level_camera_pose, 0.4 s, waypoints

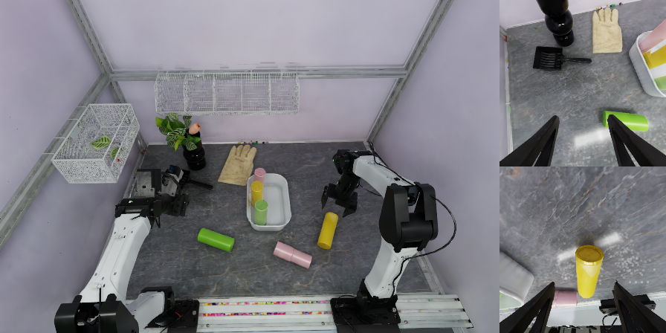R 314 786 446, -9 99 -14, 91 3 -41, 72. L -241 688 425, 13 79 60, 97 2 -23, 67. Camera 872, 0 77 64, 100 0 0
R578697361491599486591503459072 L440672356513579560597502477067

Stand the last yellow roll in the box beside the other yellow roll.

R579698358491597476591498459073 L440672356513579560597502477069
